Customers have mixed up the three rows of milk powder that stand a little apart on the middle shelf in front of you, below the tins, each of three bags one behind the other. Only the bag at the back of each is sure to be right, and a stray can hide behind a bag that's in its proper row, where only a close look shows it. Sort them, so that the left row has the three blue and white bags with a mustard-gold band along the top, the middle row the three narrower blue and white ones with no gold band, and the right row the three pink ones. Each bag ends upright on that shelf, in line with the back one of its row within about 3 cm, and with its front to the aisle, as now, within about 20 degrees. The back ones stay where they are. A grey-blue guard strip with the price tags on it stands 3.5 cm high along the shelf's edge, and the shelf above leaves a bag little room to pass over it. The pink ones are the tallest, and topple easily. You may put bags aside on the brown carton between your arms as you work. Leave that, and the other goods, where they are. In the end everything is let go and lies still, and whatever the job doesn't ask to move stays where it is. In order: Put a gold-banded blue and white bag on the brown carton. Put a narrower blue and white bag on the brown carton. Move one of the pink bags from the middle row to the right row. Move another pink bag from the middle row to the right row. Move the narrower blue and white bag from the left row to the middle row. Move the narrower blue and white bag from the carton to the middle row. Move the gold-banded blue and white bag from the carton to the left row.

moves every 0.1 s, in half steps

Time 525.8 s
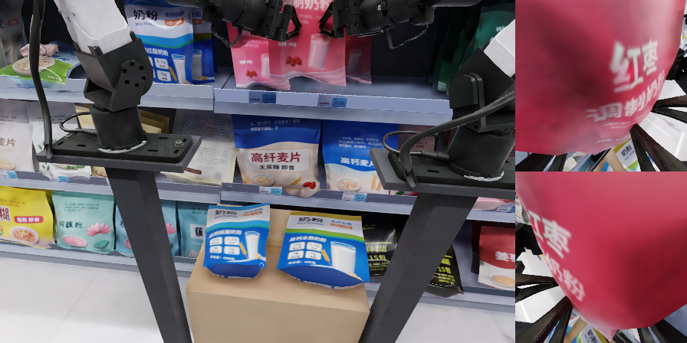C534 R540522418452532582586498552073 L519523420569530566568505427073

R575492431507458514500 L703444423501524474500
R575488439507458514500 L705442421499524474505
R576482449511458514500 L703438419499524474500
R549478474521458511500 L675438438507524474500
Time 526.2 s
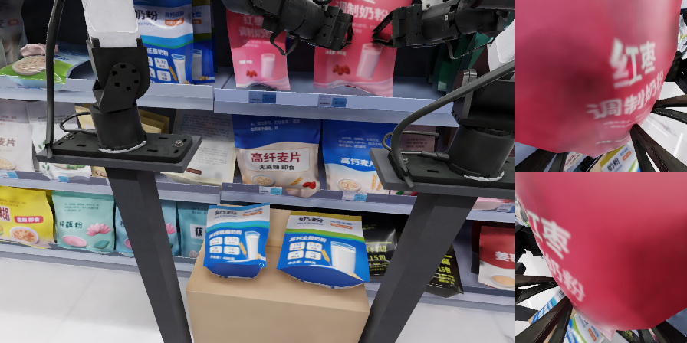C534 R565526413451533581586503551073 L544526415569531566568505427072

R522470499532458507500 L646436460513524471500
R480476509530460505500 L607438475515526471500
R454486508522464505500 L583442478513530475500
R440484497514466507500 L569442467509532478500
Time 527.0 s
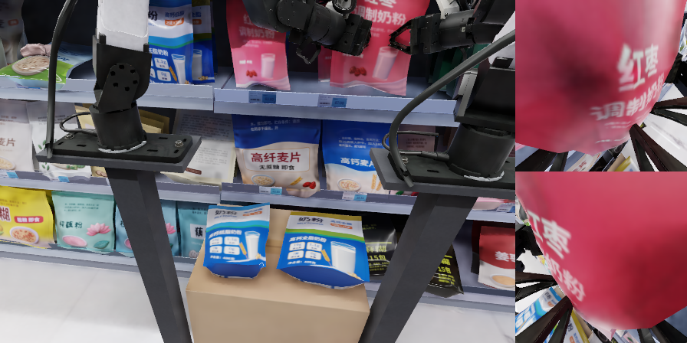C534 R573527418449525582584495554073 L552527420567524570570508430071

R435480479506468510500 L564436451503534480500
R435480479506468510500 L566436451505536480500
R435480479506468510500 L564436451505536480500
R431484485510466510500 L568438459509538480500
R426486491516464507500 L573438467515538479500
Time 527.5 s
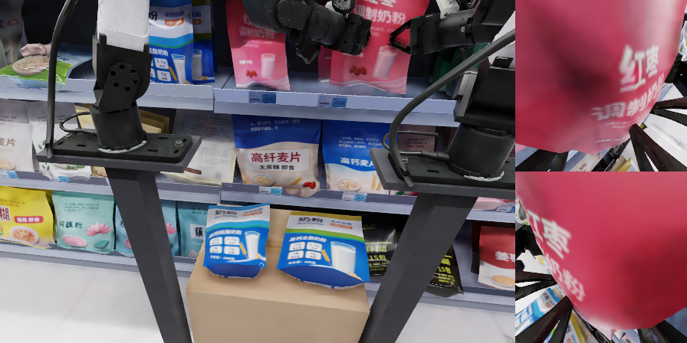C534 R574526419449523583584492554073 L552526421568522570570509430070

R422486507524462507500 L579444481523540481500
R419488518526460507500 L583450484529544483500
R413498520524458509500 L588458488533546487500
R407504522522456509500 L590462488536548488500
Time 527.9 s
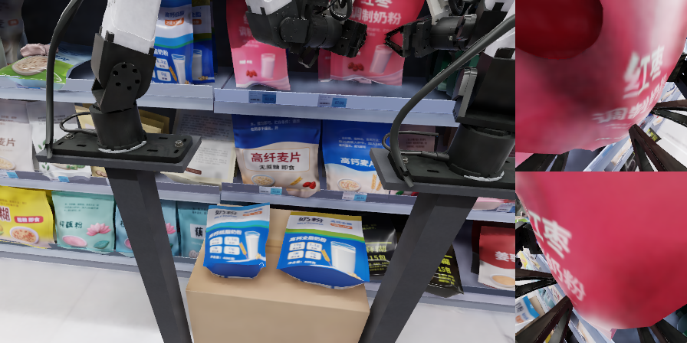C534 R575526428451510587584478550073 L554527430568511573571516431070

R405522522514454509500 L593478484528548489500
R401544518502452510500 L593498478518548491500
R401552524486454511500 L593510486502548494500
R403546534478454511500 L594508496490546494500
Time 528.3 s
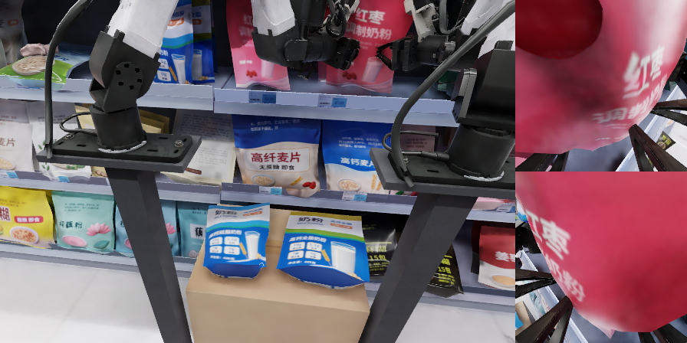C534 R576535439452511587585480550073 L555536441568512572570520431070

R406518552476456511500 L595486514482544493500
R407496564478458511500 L591470526475540489500
R409480570484462509500 L588458536477538487500
R411474576490464508500 L584454544481534485500
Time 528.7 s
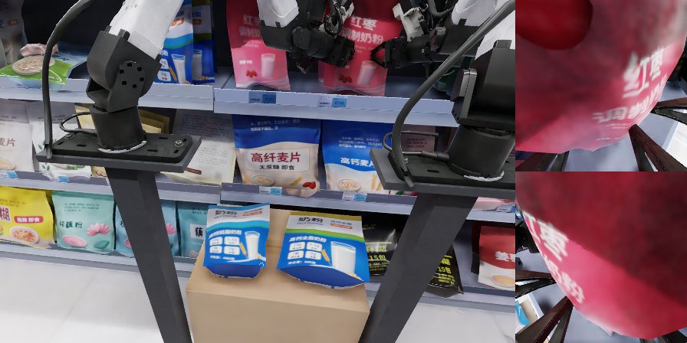C534 R579541454452525584586492551073 L557540456568525569568512428070

R409474572492466510500 L582458538483534485500
R407478568492466510500 L578462535485532485500
R402486540490466510500 L574474507483530485500
R399496516489464513500 L571484481481528487500
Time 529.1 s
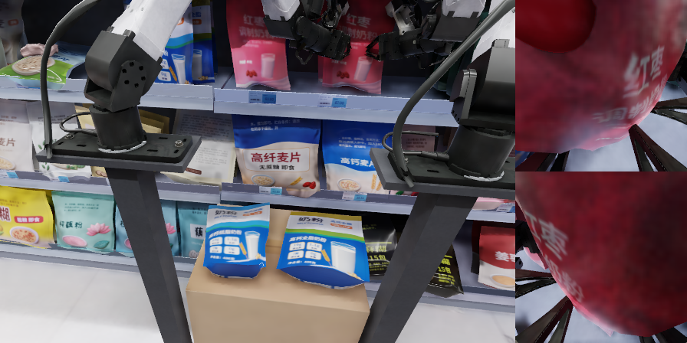C534 R580542467453532582586497550072 L559542469569532565567504426070

R400504498487466513500 L566494463479526489500
R400510494485466515500 L564502459480526491500
R399508488489468515500 L564498455486526491500
R399506482493468514500 L564496449490526490500
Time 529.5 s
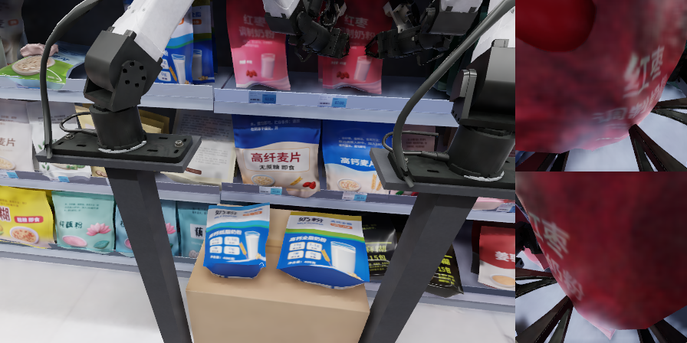C534 R581542469453536580586500551072 L559543472569536562567498426070

R399506478495468514500 L564494445494526492500
R399504478495468514500 L562492445496524492500
R399506478495468514500 L562492445496524492500
R399504478495468514500 L562492445496524492500
R399504478495468514500 L562490445496524492500
R399504478495468514500 L562492445496526492500
R417502472495472516520 L546482448498522492523
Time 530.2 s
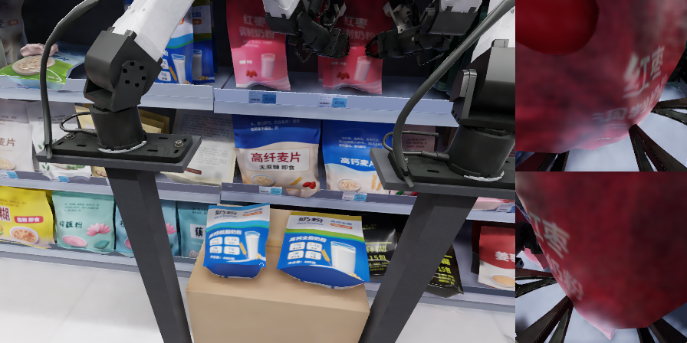C534 R580542469452536580586500551076 L559543471570537562567497426075

R434500465493474516520 L528474453500518492523
R484496459499490514512 L483482475500506494512
R540490456504506508500 L434490499502492496500
R545488434505508512500 L425484475504492494500
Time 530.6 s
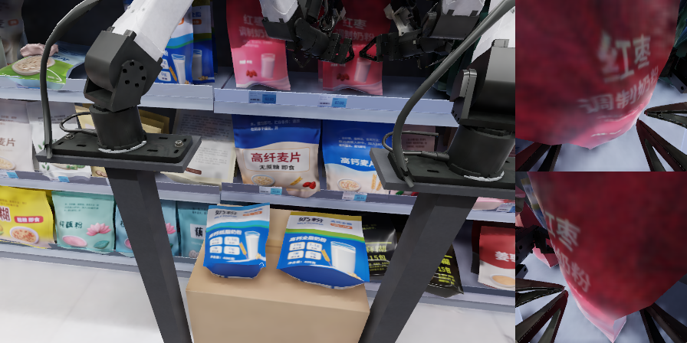C534 R581544465450534580585502553092 L558546468572535560565496424092

R541478420507508514500 L426470457508490492500
R505466394509504512500 L441456425508488492500
R476464375506498510500 L457452398506486492500
R464468353504498510500 L466456371504484492500
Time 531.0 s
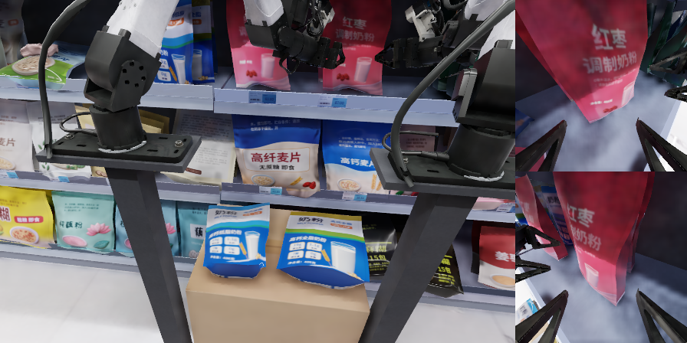C534 R585542449452529583587504549092 L550544454571531563567497426092

R463472343506500510500 L474462353502482490500
R465476337506502508500 L467468351502478490500
R463482335506500508500 L460472358502472490500
R432484363506500508500 L423476387502468492500
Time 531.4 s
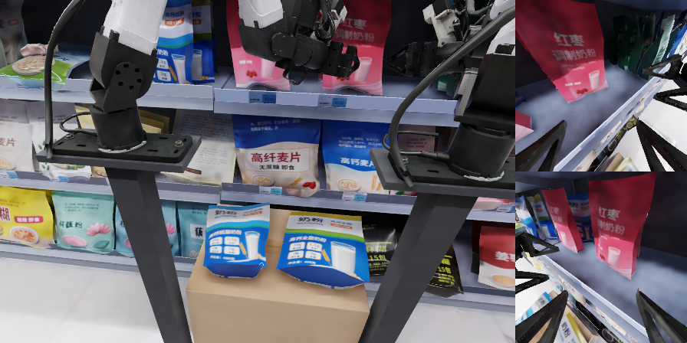C534 R581540423455525586589505546092 L549542426571527565568496427092

R401486388504500508500 L392478417500464492500
R367502438496498510500 L355482474500464494500
R353516478488502511500 L335484515502466496500
R354514512486510511500 L329490530500470498500
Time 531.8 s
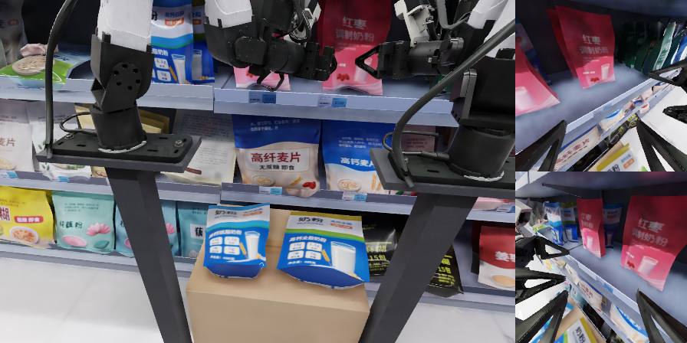C534 R556537414445520581583502556092 L530540420562525574577496437092

R367510528486520511500 L327494532500474498500
R379508531490528506500 L339492521502480498500
R385506535492530504500 L345494515500484500500
R386502539496532502500 L348498511500488502500
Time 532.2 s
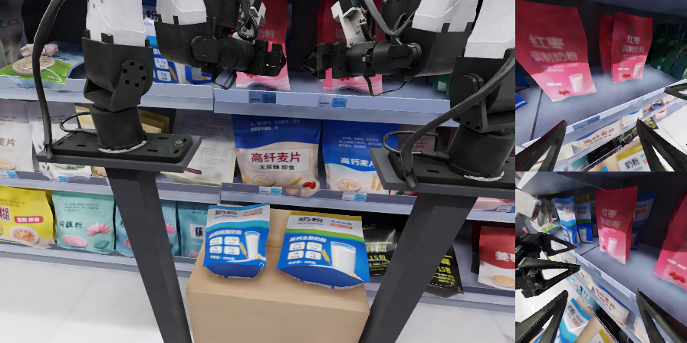C534 R528539416443523579582505558092 L502540426550525583586495450092

R386498539498530502500 L352494510502490500500
R423500575498528502500 L396498547500496500500
R463496614498526502500 L440502583500502500500
R502494636500520502500 L487496611502506500500
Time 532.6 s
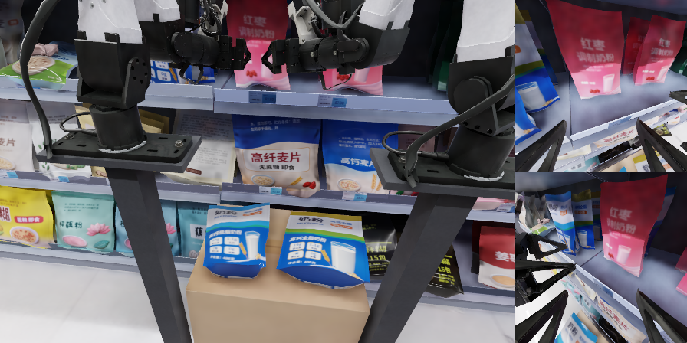C534 R512540430449525583586505551092 L485540438544525586589494456092

R518492635502512504500 L509498620500506500500
R521494605502506502500 L514496591
R509498574 L507494572502502500500
R497498534 L496500536
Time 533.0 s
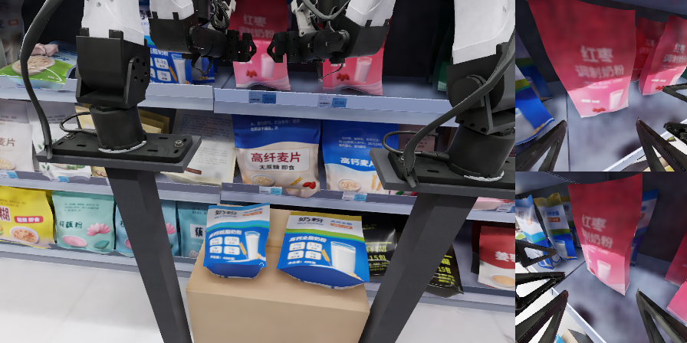C534 R516539449455524586589505545092 L489539453548524585588494452092

R492498510 L489504517
R496502498 L484506505
R498502496 L484504505
L484504505
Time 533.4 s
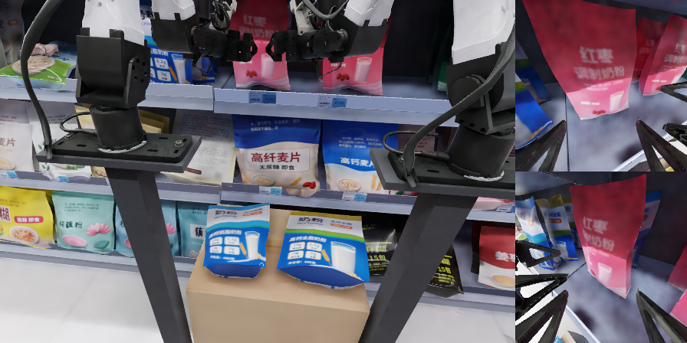C534 R515539449453523585588505547092 L489539454548524584587494452092

L484504505
L486502505
L492502502
L496500502
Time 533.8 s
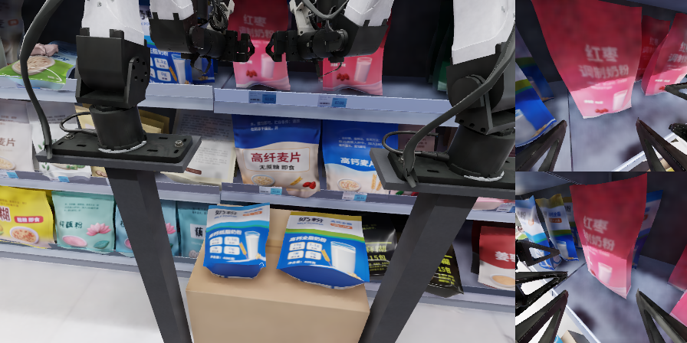C534 R515539449453524585588505547092 L488540454547525585588494453092

hold
hold
R499506520496500498500 L499506522498500504500
R500514540494500494500 L500512544496502506500
R499516572494500490500 L503518572495504512500
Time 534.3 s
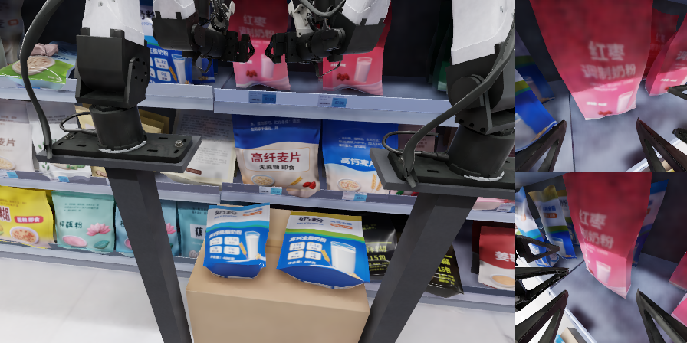C534 R515541453454529584588505547092 L487542459546529584588495453092

R498518590493498488500 L506524586493506514500
R496512582496496490500 L509516574497512512500
R493504566500494492500 L510508556500518508500
R490498542502492496500 L513502529502522506500
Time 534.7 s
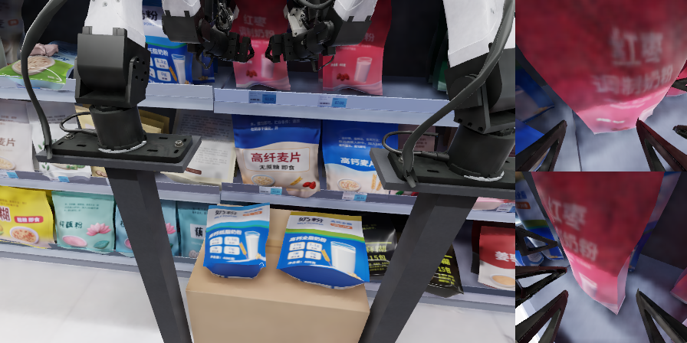C534 R515545465455535582588502547092 L487545472547535581587499450092

R487496533504490498500 L515500515502526502500
R489496527502490500500 L518500507502528500500
R489498527502492500500 L518500505500528500500
R489498525502492500500 L520500505500530500500
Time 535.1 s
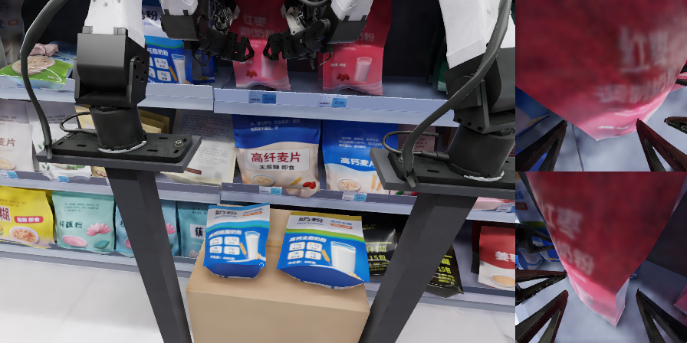C534 R513544470452535580586501551092 L488546474556536575581499441092

R489498525502492500500 L520498505502530498500
R491500524502492500500 L520498505504528498500
R493498524502492500500 L520502503502526498500
R495500516 L518502497500520500500
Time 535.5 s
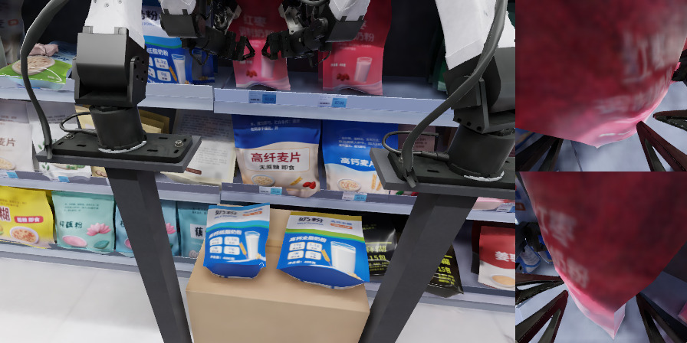C534 R512544473449535579584501554092 L490546476564535568573499432092

R494498508 L512500495500512500500
R496500504 L510498496502508498500
R496500504 L508498498
R496500504 L506498498
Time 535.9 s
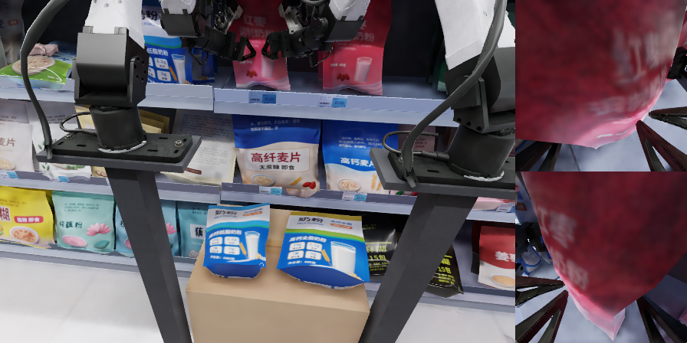C534 R512544473448535578584501555092 L490546476566535566571499430092

R498500504 L504498498
L504498500
hold
hold
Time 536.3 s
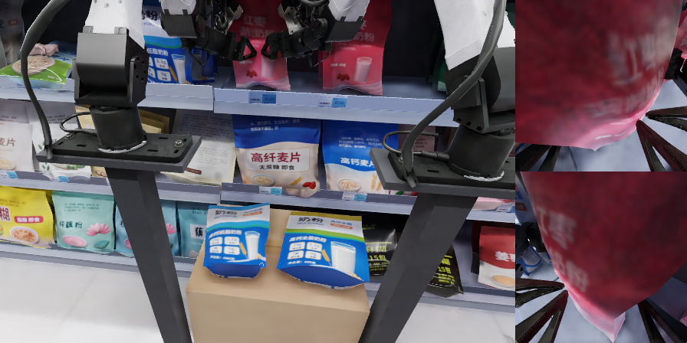C534 R512545474448535578583501555092 L491546476567534566570499429092

hold
R480494497502496502495 L520498493500506500495
R460488492504492504495 L537496486500510498495
R445484486504490504490 L553494482502514498490
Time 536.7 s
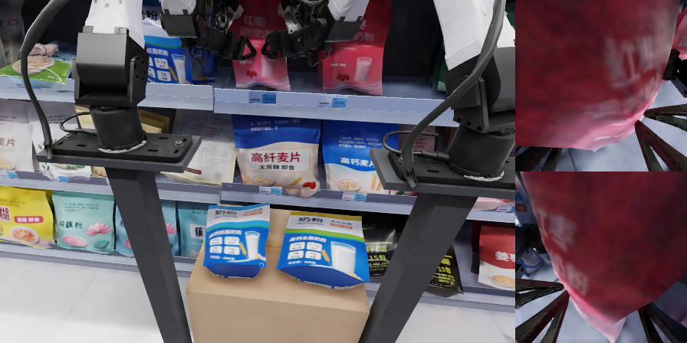C534 R511544474448534578583501555086 L491545476568534565570499428086

R431482481506486506490 L565494477502516498490
R435482481504486506490 L561494477502516498490
R437482481504486506490 L561494475500518498490
R439482479504486504490 L561494475500518496490
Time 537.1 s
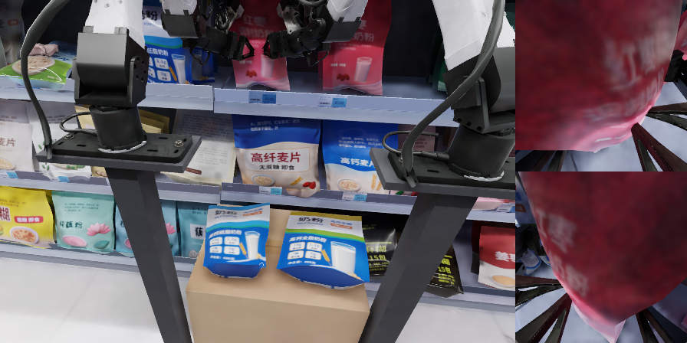C534 R511544475448534579584500555078 L491545476567534566571500429076

R439482479504486504490 L561494473500518496490
R439482479504486506490 L561494473500520496491
R439482479504486506495 L561494473500520496492
R439482479504486506495 L561494473500520496495
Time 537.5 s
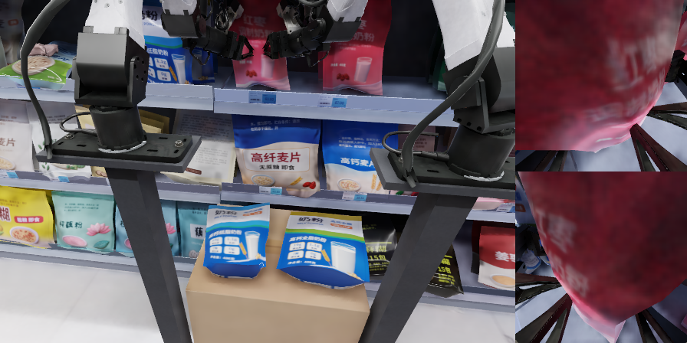C534 R511544475448534579584500555077 L491545476567534566571500429073

R439482479504486506495 L563494473500520496495
R430440459512484507505 L566462453506522496505
R421398441520482509500 L569428433512524493500
R422398403530480509500 L571426395522524491500
